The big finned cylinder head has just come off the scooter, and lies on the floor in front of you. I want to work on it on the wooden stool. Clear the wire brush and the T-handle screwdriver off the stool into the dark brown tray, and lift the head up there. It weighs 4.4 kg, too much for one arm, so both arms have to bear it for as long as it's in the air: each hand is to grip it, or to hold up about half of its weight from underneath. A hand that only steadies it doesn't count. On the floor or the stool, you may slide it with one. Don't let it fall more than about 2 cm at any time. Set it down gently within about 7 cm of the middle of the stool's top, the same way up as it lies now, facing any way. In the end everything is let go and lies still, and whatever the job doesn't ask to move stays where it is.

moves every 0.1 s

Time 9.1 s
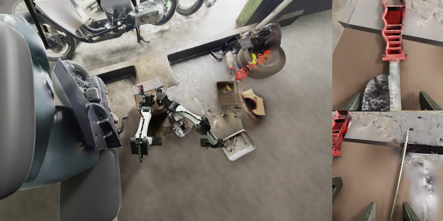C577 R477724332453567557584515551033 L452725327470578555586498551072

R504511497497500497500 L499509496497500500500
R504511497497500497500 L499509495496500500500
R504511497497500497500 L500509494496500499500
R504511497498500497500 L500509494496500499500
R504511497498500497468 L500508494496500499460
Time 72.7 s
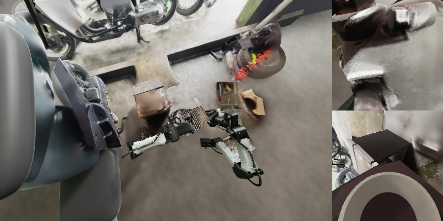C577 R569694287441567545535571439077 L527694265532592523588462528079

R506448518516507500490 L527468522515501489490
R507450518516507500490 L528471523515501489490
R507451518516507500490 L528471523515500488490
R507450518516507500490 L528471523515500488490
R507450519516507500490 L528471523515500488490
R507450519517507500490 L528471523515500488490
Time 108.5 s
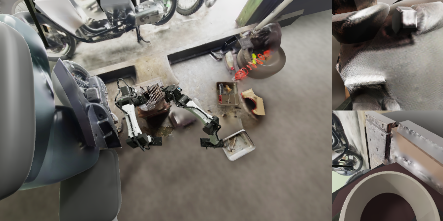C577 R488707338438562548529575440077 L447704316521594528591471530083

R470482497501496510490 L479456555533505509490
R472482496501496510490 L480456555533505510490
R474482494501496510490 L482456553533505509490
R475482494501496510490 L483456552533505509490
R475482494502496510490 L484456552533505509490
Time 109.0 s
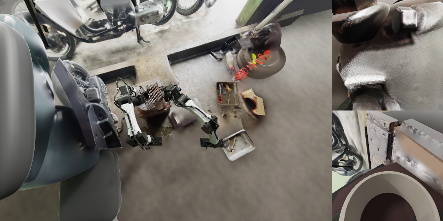C577 R487707339438562548529575440077 L446704317521594528591471531083

R475482494502496510490 L484456552533505509490
R477482494502497510490 L484456552533505510490
R478482494502497510490 L485456551533505509490
R479482494501497510490 L486457550532505509490
R480482494501496510490 L487457550532505509490
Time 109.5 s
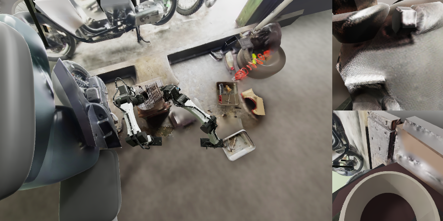C577 R485707340438562549528575441077 L444704318521594529591471530083

R483483494501497509490 L489458549531504509490
R486483494501496509490 L492458548531504509490
R487483494501496508490 L492459547530504508490
R487483495501496508490 L491459547530503508490
R490490495500497506490 L490469539525502507490
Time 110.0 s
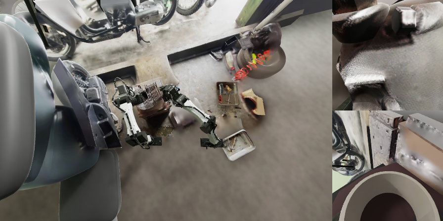C577 R484706340438561550527576441077 L443704318520594529591472529082

R494498495499498503490 L490479532519502506490
R498505495498499500490 L490488525514501504490
R501512495497499498490 L489497518509500503490
R503518495496500496490 L489504513505500502490
R505522495495500495490 L490509509502500502490
R507525496495501494490 L490513505499499502490
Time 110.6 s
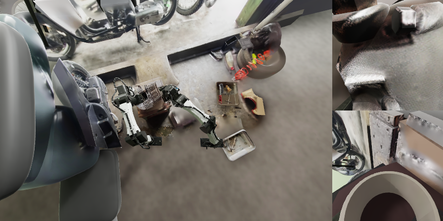C577 R484706340438560550527576441077 L442704318520593530591471528082

R507526496494501494490 L491512505
R509528496494501493490 L491515502497499502490
R510530496494501492490 L491518500495498501490
R510532496493501491490 L490520498494498501490
R511534496493502491490 L490522496493498501490
R512536496493502490490 L490525494491498501490
R513538497493502489490 L490527492490497501490
R513539496493502489490 L490529491489497500490
R513539496493502489490 L490528491489497500490
R513539496493502489490 L490528491489497500490
R513539497493502489490 L490529491489497500490
R513539497493502489490 L490528491489497500490
R513539497493502489490 L490528491489497500490
R513538497493502489490 L491528491489497500490
R513537497493502489490 L491527491490497500490
R513537497493502490490 L491527491490497500490
R513537497493502490490 L491527491489497500490
R512536496493502490490 L491527491489497500490
R512536496493501490490 L491527491490497500490
R511526497495501491490 L495529484486497500490
R511518498497500492490 L498530477482497499490
R511514499498500493490 L500531474480497498490
R511511499499500493490 L501531471479497498490
R511511499499500493519 L501530471479497498514
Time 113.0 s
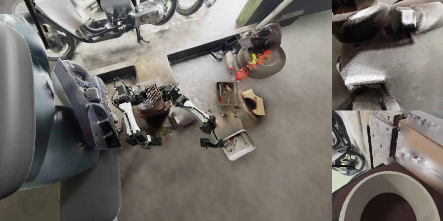C577 R483706339438560550527576441077 L442704318520593529592471528082

R512511499499500493519 L500529471479497498513
R516507498499500493517 L500524472480497498512
R520504498501499493500 L503526465476495497500
R526498497501499493500 L503523462473494496500
R531485497503499495500 L503520459472493496500
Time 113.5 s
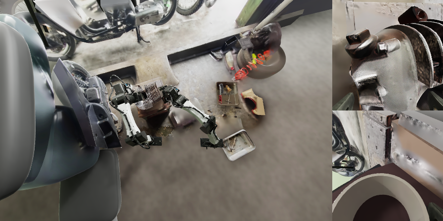C577 R484709339438561550525575440094 L440695323519589541594471520093

R540478494502500494500 L503515457475493497500
R545472492502500494500 L503517455477493496500
R550468493503500494500 L503515454480493497500
R551467494503500495500 L503507455484493498500
R549468494504499496500 L505504457486494498500
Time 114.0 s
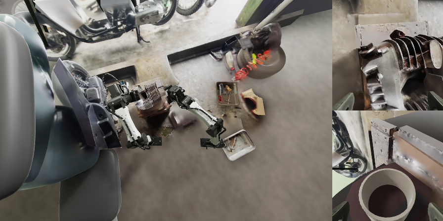C577 R494701337439560552523576439094 L438681322514582555595474515093

R545470493504499496500 L504507461486494497500
R539474494504498496500 L503517465483493496500
R533477495504498496500 L502525469481493495500
R527484496504497495500 L503538471477492493500
R522491496503497494500 L502547472474491491500
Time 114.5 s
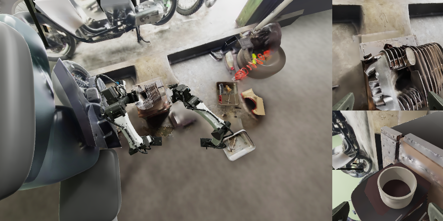C577 R502693336439557554519578440094 L438667320511573567597478508093

R519494496503496493500 L502552473472491491500
R518495496503496493500 L501554475471490490500
R518495496503496493500 L500555475471490491500
R519495497503497493500 L500555475471490491500
R516494497503497494500 L500554475472490491500
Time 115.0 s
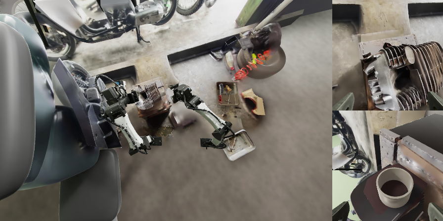C577 R505693335440559554521577440094 L438669319512574566597477509093

R511495498503497495500 L500551476473491491500
R505498498502497496500 L499543478476492493500
R501503499501498497500 L500532481481494495500
R499503500 L501521484487496497500
R499501501 L502511487492498498500
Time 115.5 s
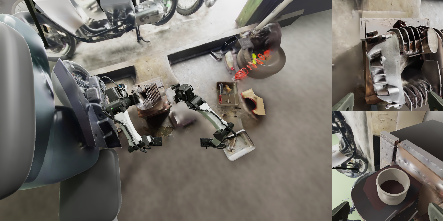C577 R507691335441560554526577442094 L437680315512585551594474522093

R498501501 L503505491496500499500
R498501501 L502501495
R498501501 L502499498
R498501501 L501498499
R498501501 L501498500
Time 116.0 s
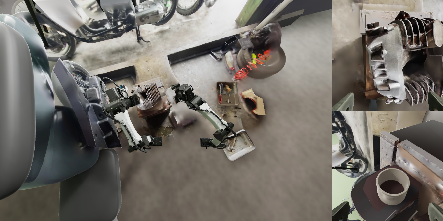C577 R507691335441560554526577442094 L438681313513587548594474523093

L501497501
L501498501
R499501502 L501498501
R499501502 L501498501
L501498501
L501498501
L500498501
L500498500
L500498500
L501498501
L501497501
L501497501
L500497501
L501497501
L501498501
L501498501
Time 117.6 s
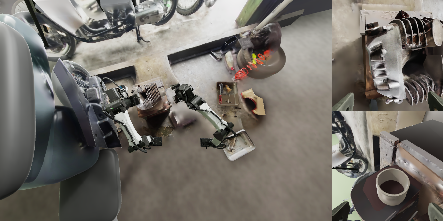C577 R507692335441560554526577442094 L438681313513587548594474522093

hold
hold
hold
hold
hold
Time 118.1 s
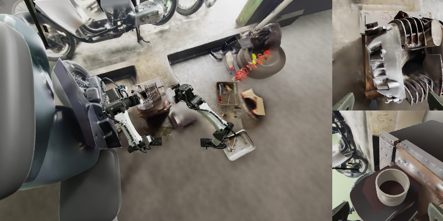C577 R507692335441560554526577442094 L438681313513587548594474522093

done
